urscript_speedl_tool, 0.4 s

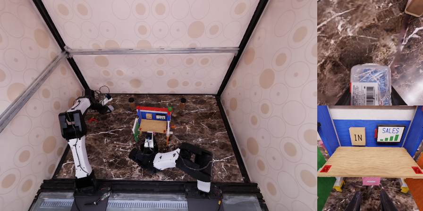R -54 773 387, 10 25 96, 99 0 -11, 28. L -411 837 662, 36 85 39, 74 0 -68, 49. Camera 885, -1 77 64, 100 1 0

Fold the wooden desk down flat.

speedl(in_tool([0.109, -0.013, 0.031, 0.00, -0.36, -0.01]), a=5) # right
rq_move(244) # right
speedl(in_tool([0.000, 0.000, 0.000, 0.00, 0.00, 0.00]), a=5) # left
rq_move(242) # left
